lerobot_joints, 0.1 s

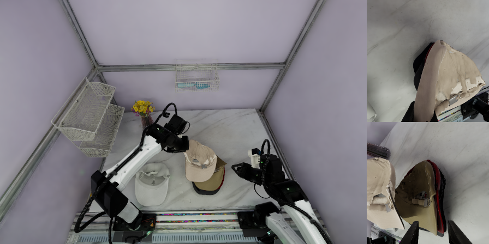R joints 11 35 35 -45 -22 37, 197 -198 167, 57 49 -66, -6 -77 -63, 35. L joints -36 92 90 -63 9 -36, 286 55 218, 25 -39 -89, -10 -92 38, 12. Camera -92 58 883, 64 0 -77, -1 -100 -1
{"right_j1.pos": 11.4, "right_j2.pos": 34.6, "right_j3.pos": 35.5, "right_j4.pos": -45.2, "right_j5.pos": -21.8, "right_j6.pos": 37.3, "right_grip.pos": 38, "left_j1.pos": -36.4, "left_j2.pos": 91.6, "left_j3.pos": 90.4, "left_j4.pos": -62.6, "left_j5.pos": 9.0, "left_j6.pos": -36.2, "left_grip.pos": 13}

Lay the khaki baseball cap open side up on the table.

{"right_j1.pos": 11.4, "right_j2.pos": 34.6, "right_j3.pos": 35.5, "right_j4.pos": -45.2, "right_j5.pos": -21.8, "right_j6.pos": 37.3, "right_grip.pos": 38, "left_j1.pos": -35.8, "left_j2.pos": 90.0, "left_j3.pos": 92.2, "left_j4.pos": -65.2, "left_j5.pos": 12.3, "left_j6.pos": -34.8, "left_grip.pos": 0}
